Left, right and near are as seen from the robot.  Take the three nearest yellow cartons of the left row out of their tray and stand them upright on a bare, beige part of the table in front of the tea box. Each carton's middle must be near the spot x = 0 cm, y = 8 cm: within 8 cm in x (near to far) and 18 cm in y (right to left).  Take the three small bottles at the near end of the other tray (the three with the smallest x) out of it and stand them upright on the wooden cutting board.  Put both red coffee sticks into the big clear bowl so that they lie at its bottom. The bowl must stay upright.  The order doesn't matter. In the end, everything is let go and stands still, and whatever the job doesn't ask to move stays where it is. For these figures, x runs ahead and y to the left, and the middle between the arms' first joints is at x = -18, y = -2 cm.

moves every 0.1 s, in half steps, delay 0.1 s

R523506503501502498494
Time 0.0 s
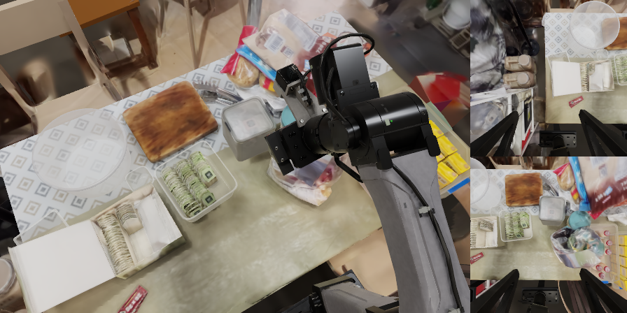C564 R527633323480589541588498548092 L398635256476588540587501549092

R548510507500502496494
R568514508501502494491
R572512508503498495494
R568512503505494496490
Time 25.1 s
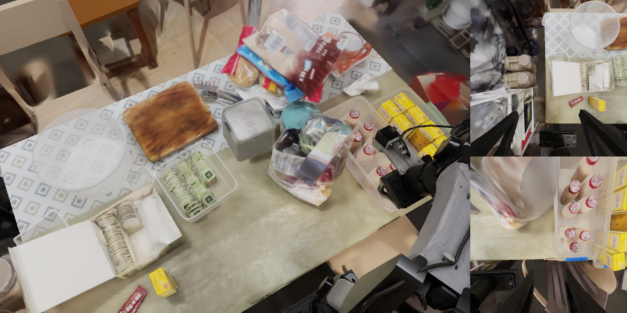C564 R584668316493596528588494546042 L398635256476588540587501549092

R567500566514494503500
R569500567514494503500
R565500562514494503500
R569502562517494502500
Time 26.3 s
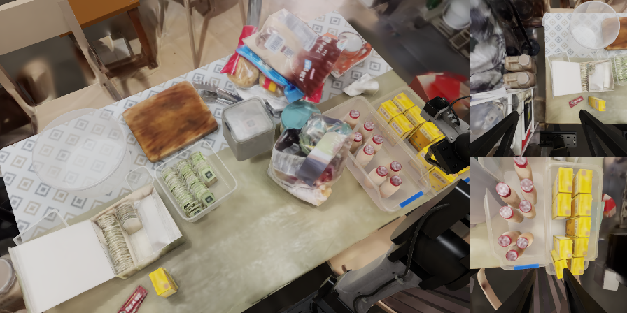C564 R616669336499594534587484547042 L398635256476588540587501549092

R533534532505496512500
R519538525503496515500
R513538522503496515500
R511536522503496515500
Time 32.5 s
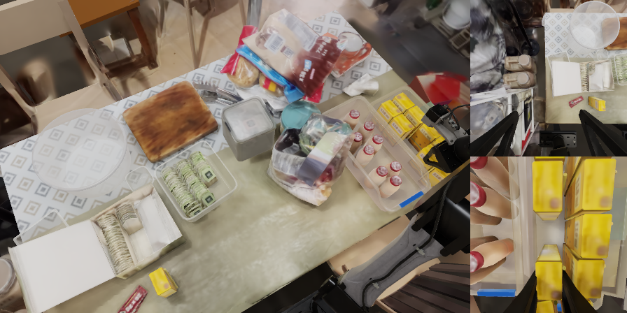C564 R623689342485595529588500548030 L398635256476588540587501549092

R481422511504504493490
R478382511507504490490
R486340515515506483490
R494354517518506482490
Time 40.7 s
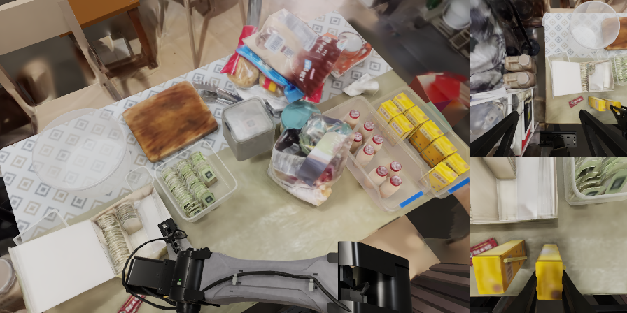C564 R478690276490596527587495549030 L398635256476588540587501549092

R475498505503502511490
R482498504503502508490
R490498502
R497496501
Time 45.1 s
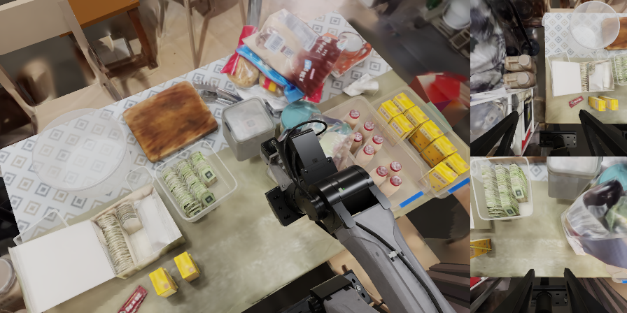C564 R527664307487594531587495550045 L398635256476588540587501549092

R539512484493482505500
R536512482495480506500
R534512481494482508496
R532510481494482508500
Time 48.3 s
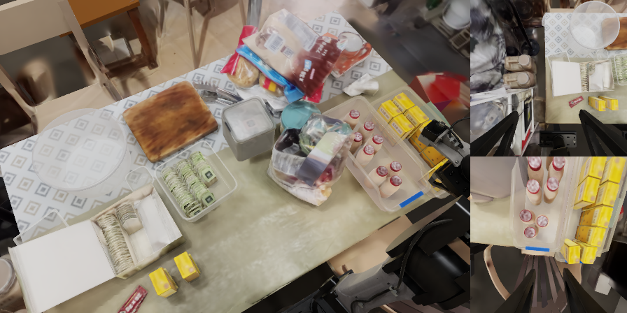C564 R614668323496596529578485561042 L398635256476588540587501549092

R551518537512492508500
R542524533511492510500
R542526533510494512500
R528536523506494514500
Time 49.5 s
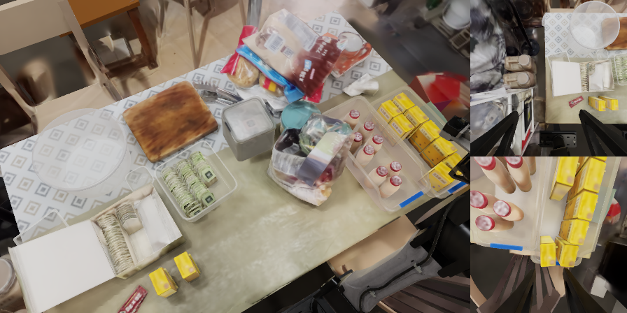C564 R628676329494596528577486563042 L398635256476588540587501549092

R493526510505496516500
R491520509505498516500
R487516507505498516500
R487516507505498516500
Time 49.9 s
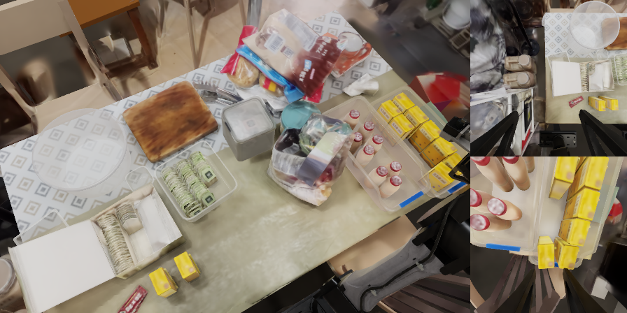C564 R629677329494596528577487563042 L398635256476588540587501549092

R488518505505498516500
R488518505505498516500
R488516505506498514500
R489508503503498511500
R492500503504498506500
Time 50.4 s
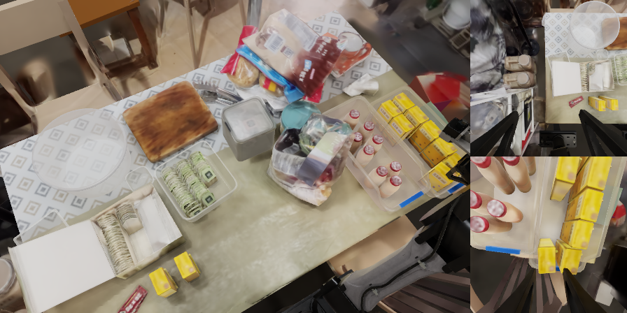C564 R628680330489595529577490563042 L398635256476588540587501549092

R495498502
hold
hold
hold
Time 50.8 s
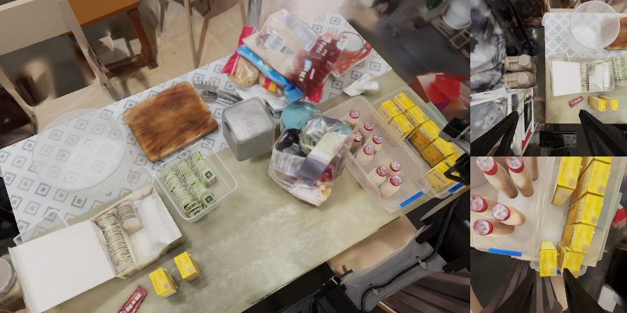C564 R627679330486594531577490564042 L398635256476588540587501549092

hold
R501518498496500503500
R501530498495500506500
R501534498495500506500
R499530497495500506500
R499522497495500504500
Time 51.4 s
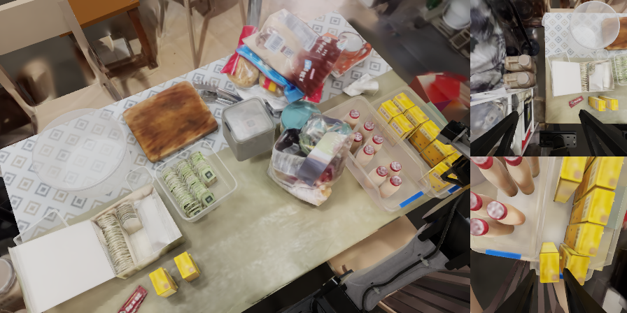C564 R627684330483594528577495564042 L398635256476588540587501549092

R499520497
R499516497
R499516497496500503500
R499520497
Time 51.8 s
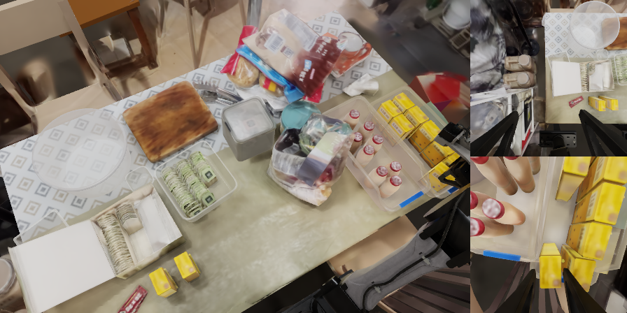C564 R627686330482594527577497564042 L398635256476588540587501549092

R499524497495500504500
R499524497495500504500
R499516497
R501508498
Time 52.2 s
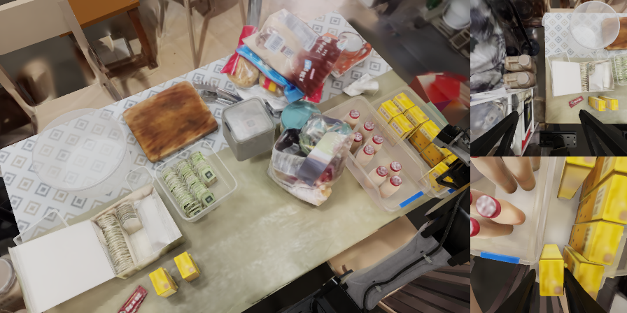C564 R627689330479594526577500564042 L398635256476588540587501549092

hold
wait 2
R501502498498500499493
R501504498498500499493
R501502498498500499486
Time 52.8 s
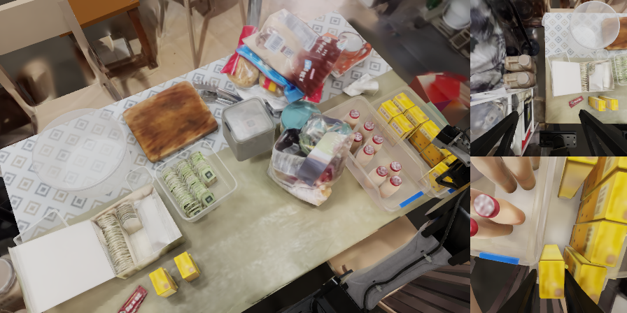C564 R627689330479594525577500564036 L398635256476588540587501549092

R500502500498500499486
R501504498498500499486
R501502498498500499486
R501502498498500499493
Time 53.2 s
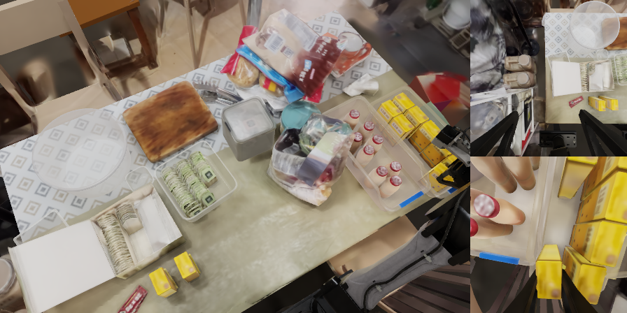C564 R627689330479594525577500564030 L398635256476588540587501549092

R501502498498500499493
R495488504501502498493
R492474512
R488448514503506495490
R488422514505512491490
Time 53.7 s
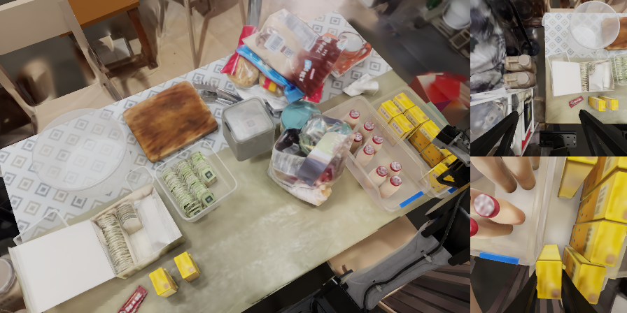C564 R627688330480595525577500563030 L398635256476588540587501549092

R484384514507520490490
R483344511512528486490
R485354508513524484490
R475340501514526482490
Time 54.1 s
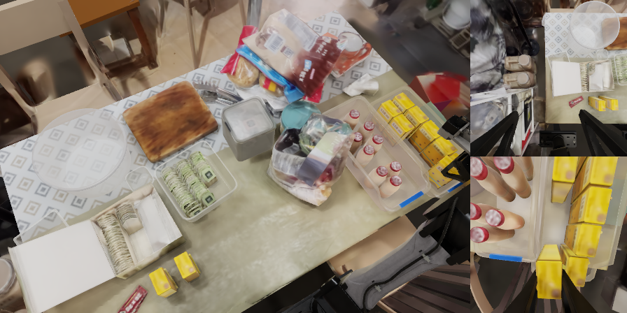C564 R627680331484595527582498557030 L398635256476588540587501549092

R462342496512528486490
R443368489510522489490
R428392479509518491490
R416422471508512493490
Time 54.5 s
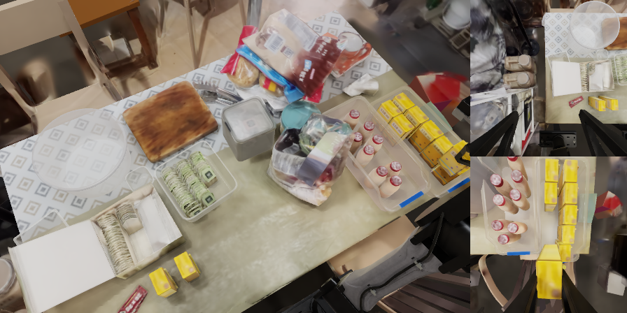C564 R623661331493594533588490547030 L398635256476588540587501549092

R413448467506508496490
R414462470506504496490
R418466472509504496490
R417464473510502494490
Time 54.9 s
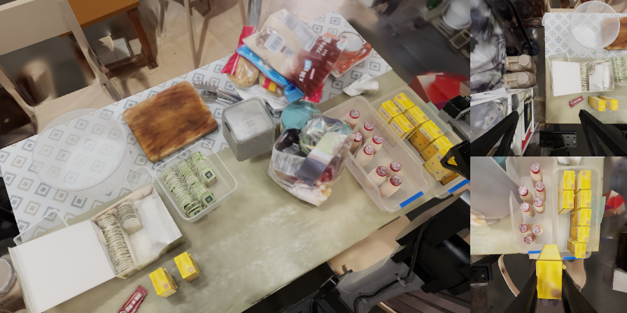C564 R609659324490595530589495546030 L398635256476588540587501549092

R416460475513502491490
R439462487514502489490
R439466487514504489490
R437470483513504491490
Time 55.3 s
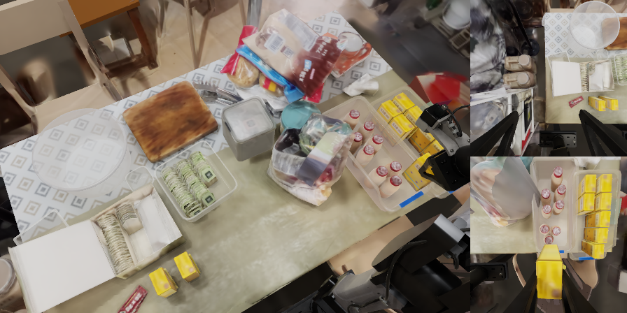C564 R598657320489595530589496546030 L398635256476588540587501549092

R440474485513504493490
R435470482513504491490
R429472480513504491490
R434476480513504493490
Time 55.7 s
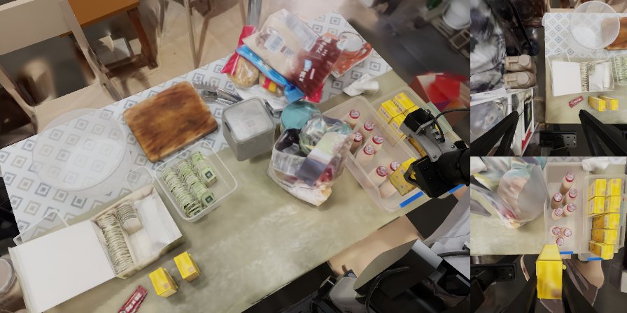C564 R588655316489594531589495546030 L398635256476588540587501549092

R430476478513504493490
R428478474512504495490
R428484474511504497490
R424482473508504497490
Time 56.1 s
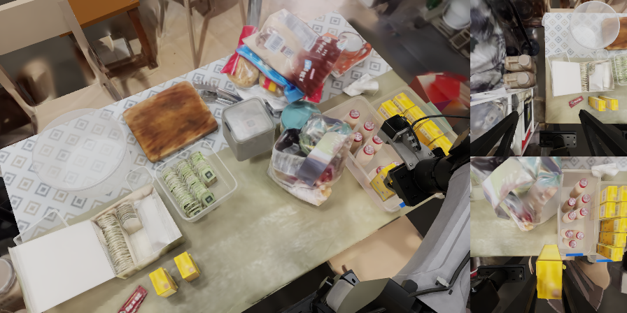C564 R577654312489594533588494547030 L398635256476588540587501549092

R421486471507506499490
R436490476507506499490
R438492475505508498490
R439492478505510498490
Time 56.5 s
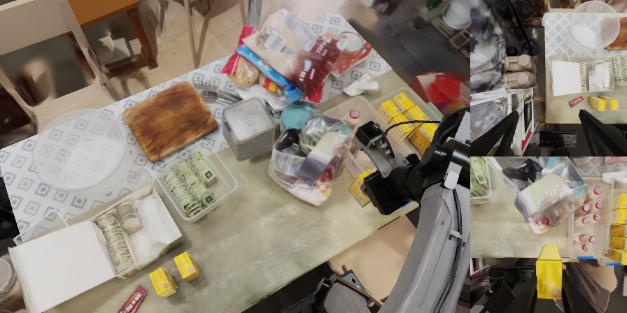C564 R565652308489594533587494549030 L398635256476588540587501549092

R426494478505508498490
R419494474507510499490
R435494478507512499490
R437496483506514501490
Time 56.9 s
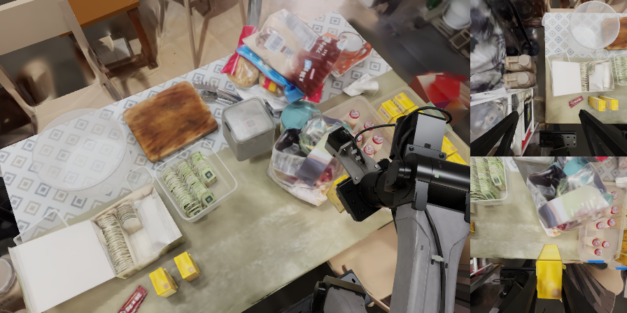C564 R550652305487594531585495553030 L398635256476588540587501549092

R435498487504516500490
R451498495507516499490
R450496497509518500490
R448494500511520501490
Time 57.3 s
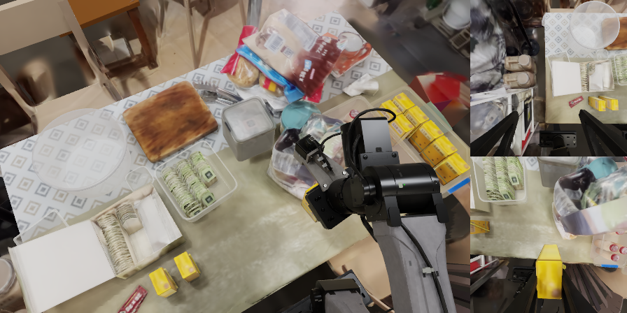C564 R540654302488596526585497552030 L398635256476588540587501549092

R453494503513516502490
R449494503513518505490
R442496504513518505490
R442498504513514505490
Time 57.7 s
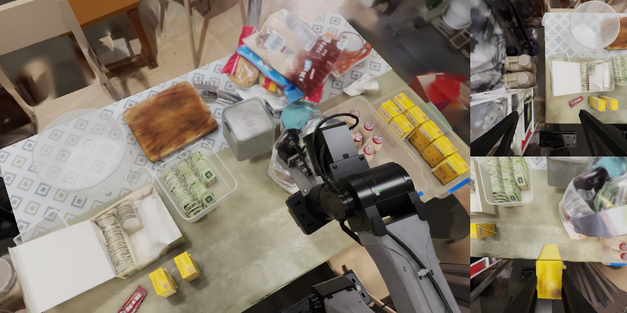C564 R530654298488596524585497553030 L398635256476588540587501549092

R438498502514516507490
R435496500516518508490
R433496499515516510490
R429496493516518513490
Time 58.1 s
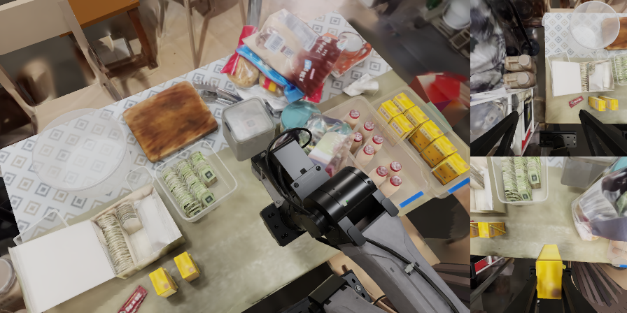C564 R521655294489597522584497555030 L398635256476588540587501549092

R429492490517520515490
R438490493517516515490
R444488496516518517490
R446486495518518518490
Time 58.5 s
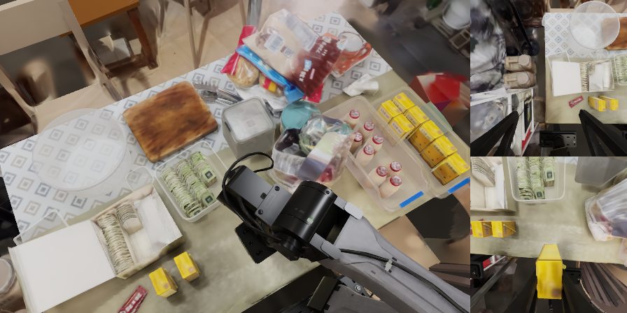C564 R512657288491597521585497553030 L398635256476588540587501549092

R437486486517514520490
R434484480516514522490
R430484478515516523490
R427482476514516525490
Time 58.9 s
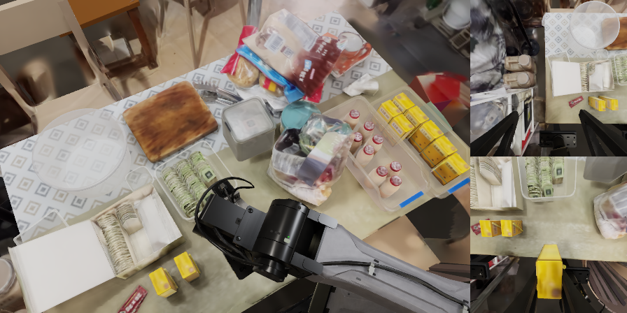C564 R505659281491597521584496553030 L398635256476588540587501549092

R422478472513516527490
R415476468514514530490
R412476462512514529490
R411478459511514531490
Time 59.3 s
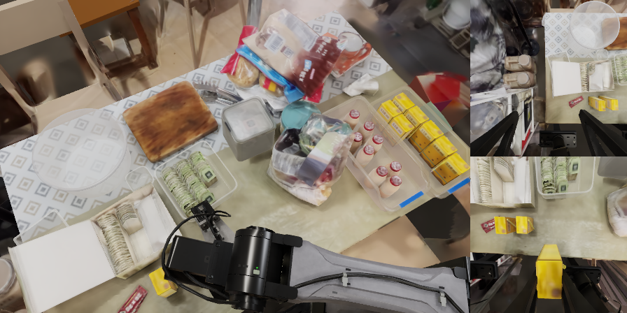C564 R496660272489597522584497554030 L398635256476588540587501549092

R426476473510516530490
R426484473510516530490
R423492470510514530490
R414498461510510530490
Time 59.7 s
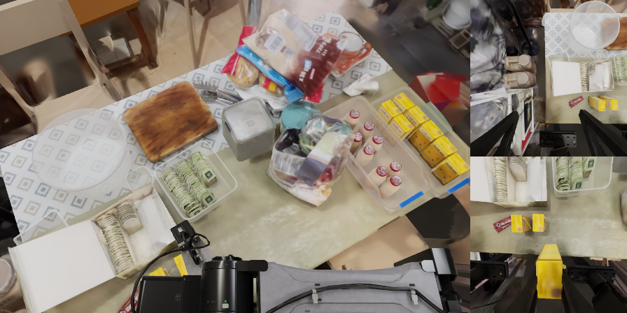C564 R488662264488596523586498552030 L398635256476588540587501549092

R421518466507510530490
R429532477507512530490
R443532489505510530490
R459552497506508523490
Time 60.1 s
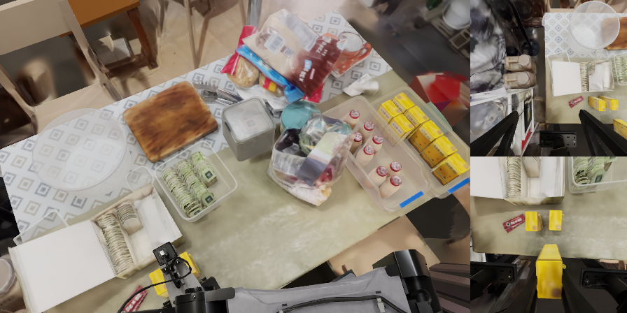C564 R481667258484596524586501551030 L398635256476588540587501549092

R465558502506508523490
R467542503507506522490
R467536503508504520490
R464530504508504520490
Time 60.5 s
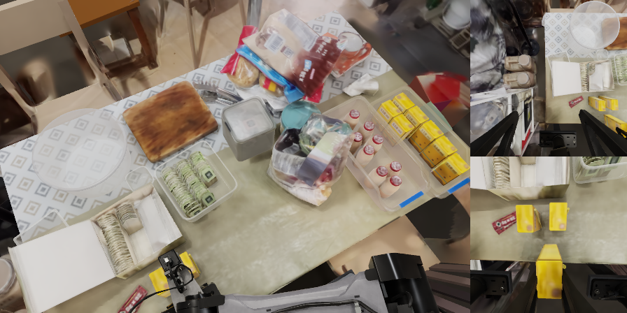C564 R480679258485596524587501549030 L398635256476588540587501549092

R470534505507504517490
R475532505508504515490
R475524505509504513490
R477516506510504512490
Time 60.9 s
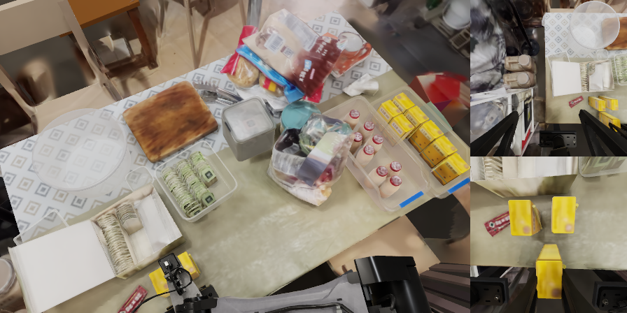C564 R480685258486596524587500549030 L398635256476588540587501549092

R478512507509504509490
R483510507509502509490
R485510508509502509490
R485510508510502507490
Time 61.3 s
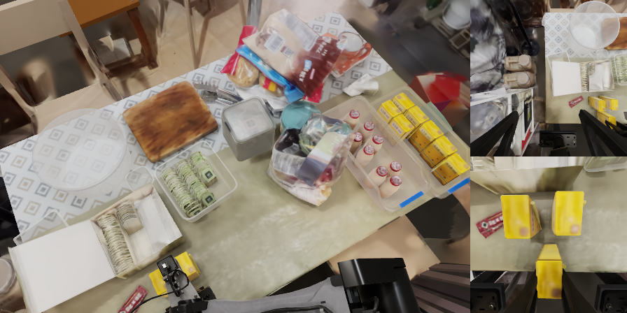C564 R479689257489596525587497549030 L398635256476588540587501549092

R486510506510502507490
R485504508509502509490
R485502508508502511490
R485502508508504511490
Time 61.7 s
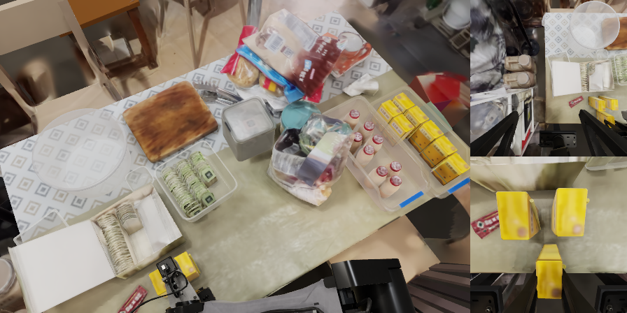C564 R479690257490596525587496549030 L398635256476588540587501549092

R485502508508504511490
R485502508508504511490
R485502508508502511490
R487502509506502510490
R487502507506502510490
R487500507506502510490
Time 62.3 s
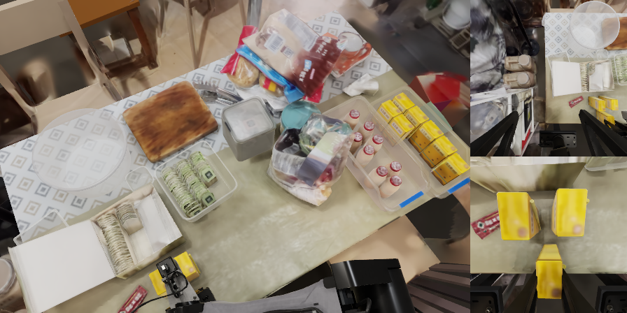C564 R479690257490596526587496549030 L398635256476588540587501549092

R487500507506502510490
R487500507504502509490
R490500506505502507490
R491500504504502506490
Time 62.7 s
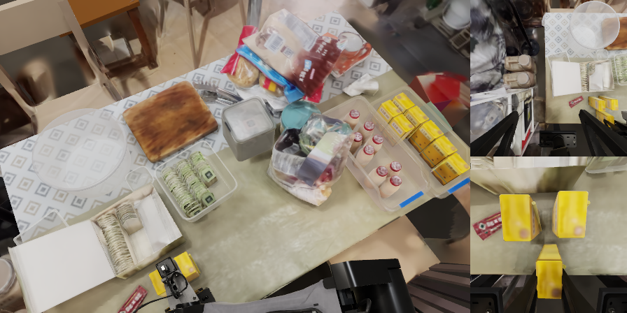C564 R479690258488596527587496549030 L398635256476588540587501549092

R493500505504502506490
R494500504
R496500503
hold
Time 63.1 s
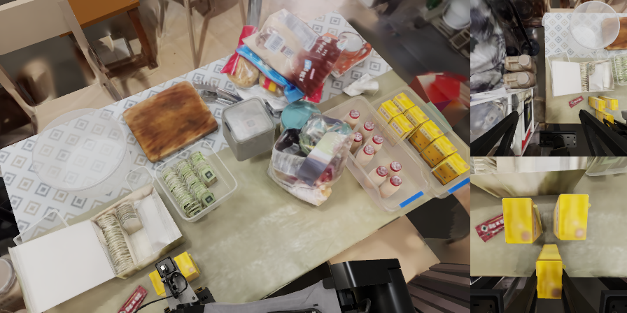C564 R478690258487595528587497549030 L398635256476588540587501549092

hold
hold
hold
R499500502500502500517
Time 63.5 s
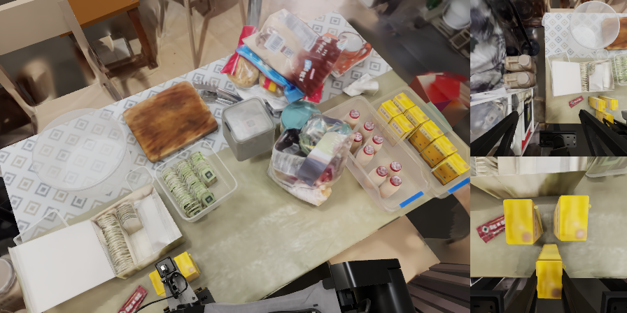C564 R478690258486595529587498549030 L398635256476588540587501549092

R499498502500502500517
R500498500500500500512
hold
R504498500
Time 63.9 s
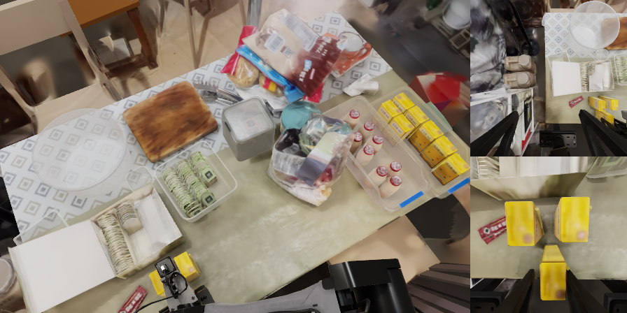C564 R477690258485594529588499548046 L398635256476588540587501549092

R504498500
R503468499499496497500
R503440499498492499500
R495410497498480499500
R493392496496468498500
R492404494495456497500
